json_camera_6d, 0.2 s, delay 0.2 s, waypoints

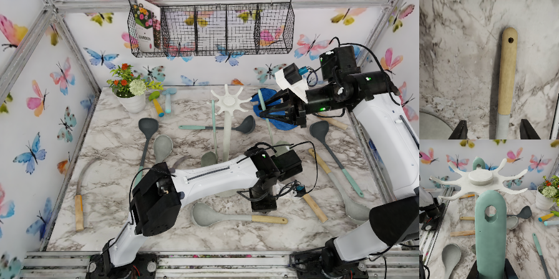R 134 -71 609, -94 17 30, 3 -83 56, 19. L 165 196 761, 21 58 79, 1 81 -59, 44. Camera 835, -2 -56 -83
{"right": {"position": [0.134, -0.071, 0.609], "rotation": [-0.342, -0.537, -0.771, 0.034, -0.827, 0.561], "gripper": 0.019}, "left": {"position": [0.165, 0.196, 0.761], "rotation": [0.979, -0.128, -0.161, 0.009, 0.808, -0.589], "gripper": 0.044}}

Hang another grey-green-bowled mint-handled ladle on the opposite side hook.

{"right": {"position": [0.133, -0.072, 0.609], "rotation": [-0.338, -0.530, -0.778, 0.020, -0.830, 0.557], "gripper": 0.000}, "left": {"position": [0.177, 0.214, 0.762], "rotation": [0.993, -0.038, -0.112, -0.032, 0.825, -0.564], "gripper": 0.045}}
